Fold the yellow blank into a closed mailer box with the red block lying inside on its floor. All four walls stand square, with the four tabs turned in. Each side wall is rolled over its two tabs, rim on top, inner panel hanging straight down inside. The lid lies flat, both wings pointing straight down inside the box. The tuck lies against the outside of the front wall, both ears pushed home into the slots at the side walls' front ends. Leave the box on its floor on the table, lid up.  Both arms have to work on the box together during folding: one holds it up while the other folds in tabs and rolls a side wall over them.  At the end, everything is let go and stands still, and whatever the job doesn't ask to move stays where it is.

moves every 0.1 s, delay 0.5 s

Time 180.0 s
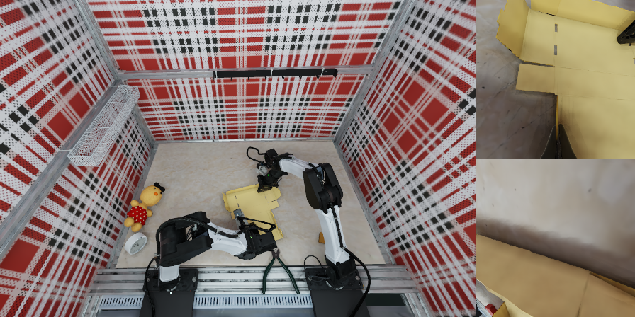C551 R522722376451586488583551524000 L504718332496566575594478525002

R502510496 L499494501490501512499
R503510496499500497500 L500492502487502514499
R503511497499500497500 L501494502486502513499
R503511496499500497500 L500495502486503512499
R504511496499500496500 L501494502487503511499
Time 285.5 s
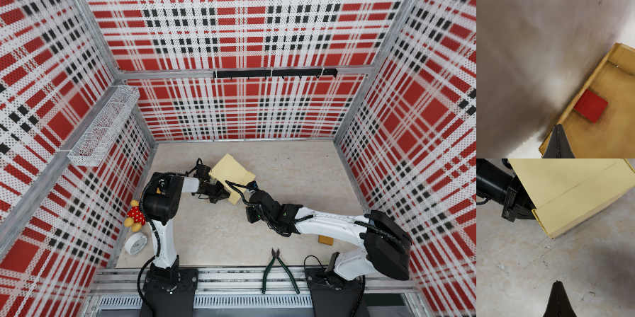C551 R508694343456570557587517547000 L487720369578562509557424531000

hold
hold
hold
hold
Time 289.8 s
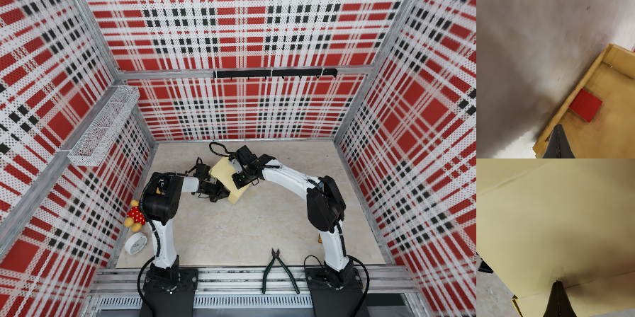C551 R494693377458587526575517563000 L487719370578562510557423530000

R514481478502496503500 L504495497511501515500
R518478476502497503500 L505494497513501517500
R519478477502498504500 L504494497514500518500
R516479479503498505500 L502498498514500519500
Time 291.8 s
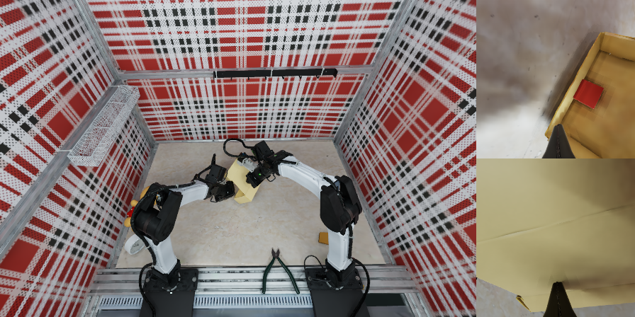C551 R508692372452586517561519577000 L492713368549581531584446507000

R496476501506499506500 L499503500
R497484501504499504500 L499503499
R498495501 L500502499
R500503500 L500502499
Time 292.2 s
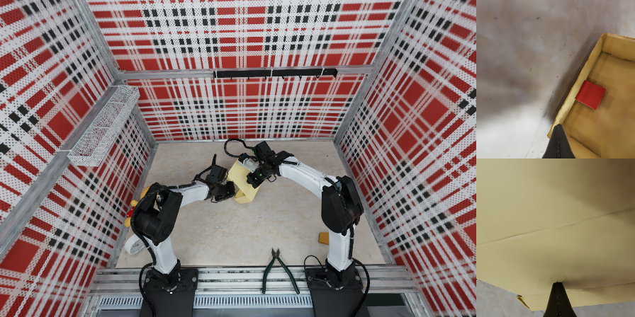C551 R508691372451585518561519577000 L491714368547582532585448508000

R500504500 L500502499
R500504500 L500502499
R500504500 L500502499
R500504500 L500502499
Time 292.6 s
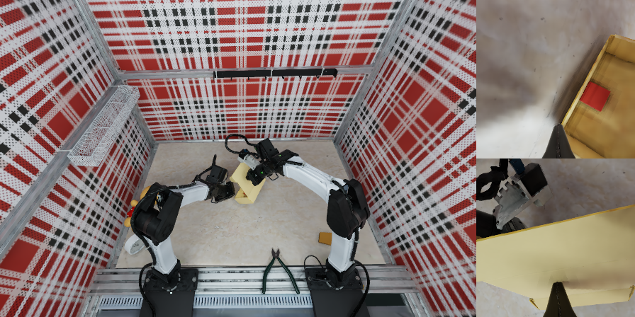C551 R507684372446581522559518579000 L491714368546582533586449508000

R500504500 L500502499
R500504500 L500502499
R500503500 L500502499
R500504500 L500502499
R500503500 L500502499
R500503500 L500502499
R500502500 L500502499
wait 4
R508500496501500501500
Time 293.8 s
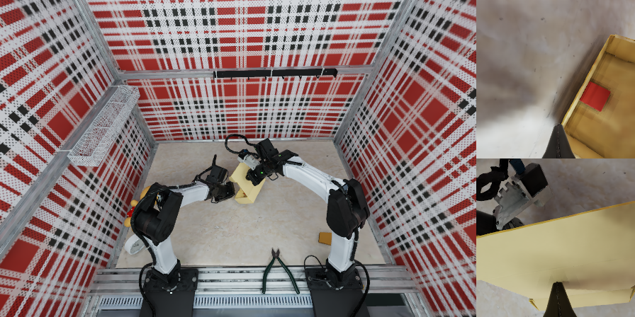C551 R507685372446581522559518579000 L491714368546582533586449508000

R515501493502500502500
R523503488503500504500
R526495487506499506500
R523488489509499509500
R521488491510498510500
R519494491510497510500
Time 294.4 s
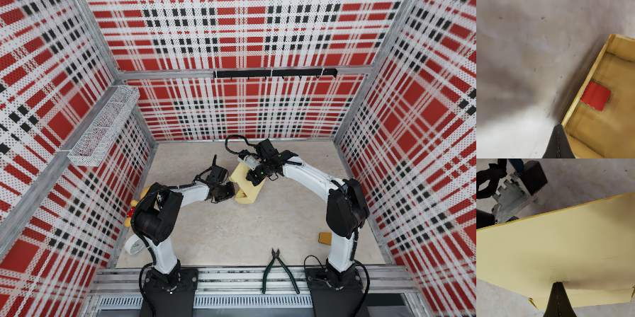C551 R509688371447583520559519578000 L491714368546583533586449508000

R518498491509497509500
R516500492509497509500
R512498494509497509500
R507494497509497508500
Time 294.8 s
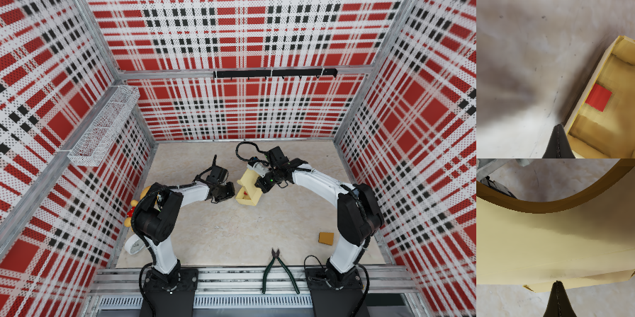C551 R519692365446581522560520578000 L491714368546583532586449508000

R503492499509497507500
R502492500509497507500
R503493499508498507500
R502492499507498506500
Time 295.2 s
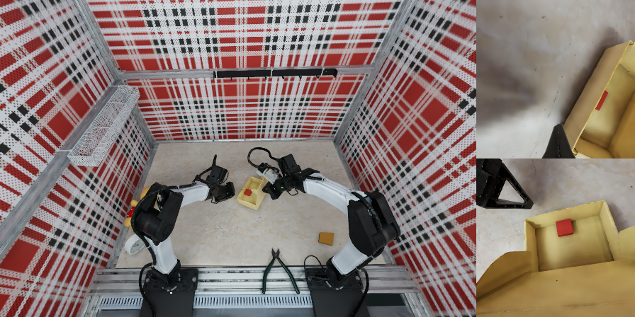C551 R527697361442578523559520578000 L491714368546583532586449508000

R501491499507498506500
R501491499507498506500
R504493498506498506500
R504493497506499505500
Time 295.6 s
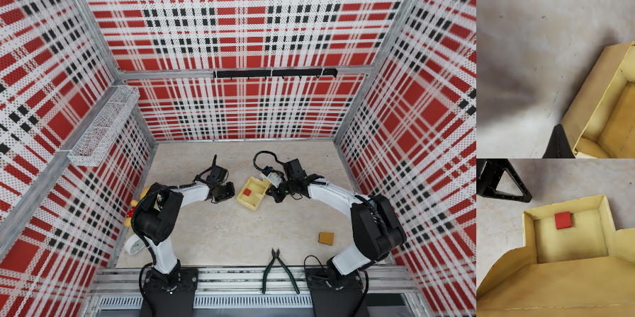C551 R529699360439575525557520580000 L491714368546583532586449508000

R501491498505499505500
R499490499505498504500
R498489501505498504500
R498490500504499503500
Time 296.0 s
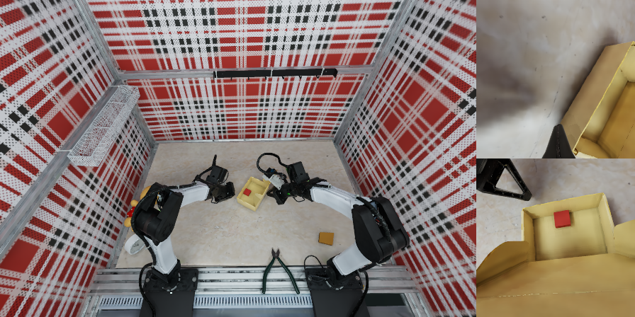C551 R531700360437573527556519581000 L491714368546583532586449508000

R498490500504499503500
R498491499503499503500
R498492499503499503500
R499495500
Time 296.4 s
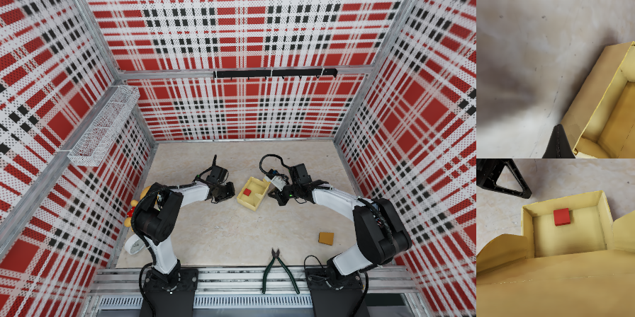C551 R532700359436571527555519581000 L491714368546583532586449508000

hold
hold
hold
hold
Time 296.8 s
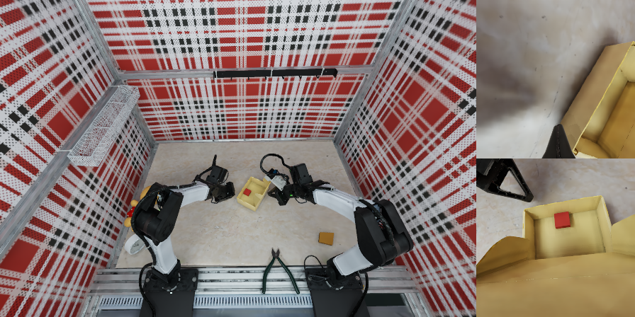C551 R531698359434569529554518582000 L491714368546583532586449508000

hold
R511498509
R521496518
R529494525
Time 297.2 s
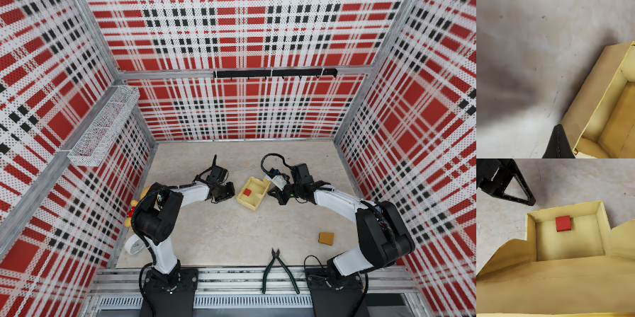C551 R531697359433568529554518582000 L491714368546583532586449508000

R528493528
R523497529495495494500
R519500530491493488500
R515502527490492486500
R518506524488493483500
R523510521486494481500
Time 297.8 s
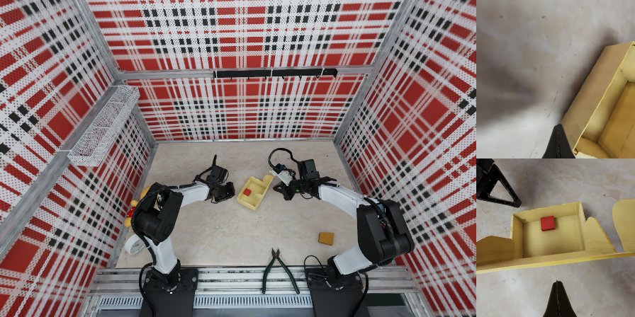C551 R540695368434567533557516581000 L491714368546583532586449508000

R524511521485494481500
R510516518486496481530
R495520515487497482530
R486522513489499484520
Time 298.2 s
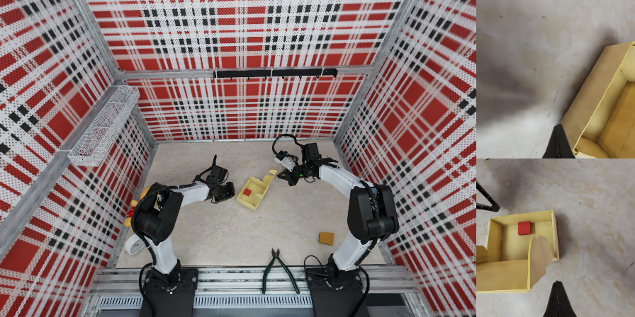C551 R545691381439574528553512584000 L491714368546583532586449508000

R475524512490499484500 L498494500495496499500
R472525511490500484500 L496488499490493498500
R474524511491502485500 L495484500488491497500
R473526507492503485500 L496479501487490496500
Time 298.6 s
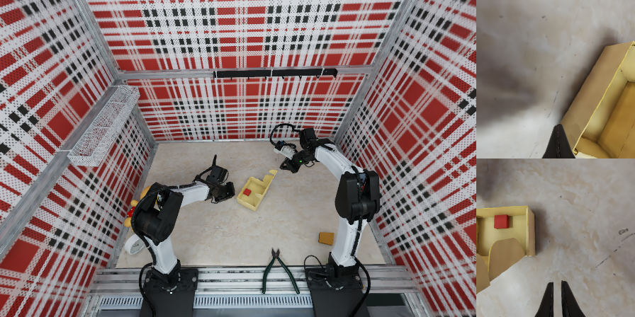C551 R549691393450584522552509585029 L491714368546583532586449508000

R472528502492503484500 L495480498484489495500
R472527501493503484500 L495480496484489495500
R473529487492503486500 L499480493482488495540
R478531471489504487500 L503482489480487495540
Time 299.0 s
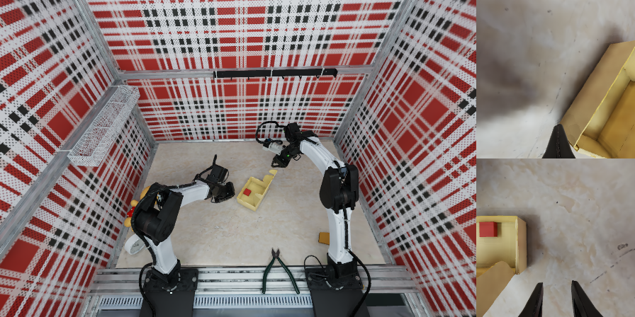C551 R538694401459589518549505587029 L491713367545585529585450514000

R487527469489504489500 L503485489482488496535
R489530471491504490500 L505486487480487496511
R489533473494504490500 L507487485478486496505
R493528479495504491500 L507489488482489496500
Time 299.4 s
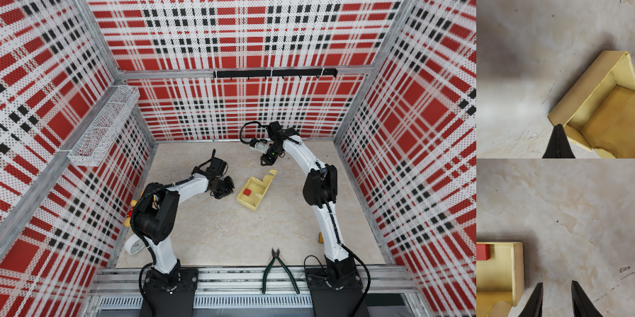C551 R526699404468593517548500588029 L490707368546586522581450529015

R494515489499503495500 L511488486481488496500
R497506500503503498500 L514487483478487495500
R501512501502503498500 L519486483476485494500
R502513500502503497500 L520487482475484494500
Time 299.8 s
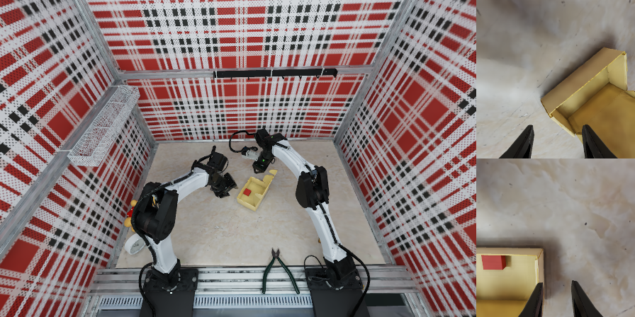C551 R521709395476597507549506587029 L491702366546588513575453547050

R501505502502503498470 L521490482473483494500
R501500502502502498470 L522493482473483494500
R502496501502502498489 L522495484474484494500
R502497498500502498495 L520496485476485495500
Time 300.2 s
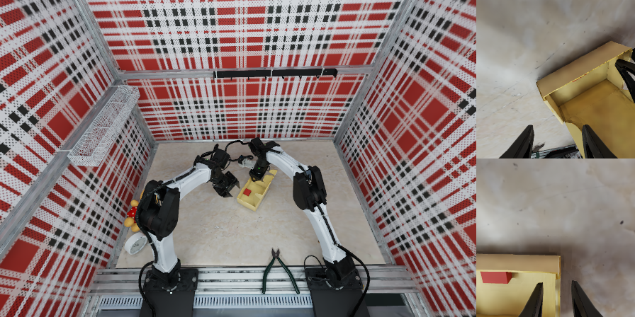C551 R518716391479598505549506587029 L495699363549587504567460562050

R503497496499502497495 L518495488480487495500
R502497496499502497495 L512494492485491496500
R503497497500502497495 L510494493487492497500
R503496499 L510494494489493497500
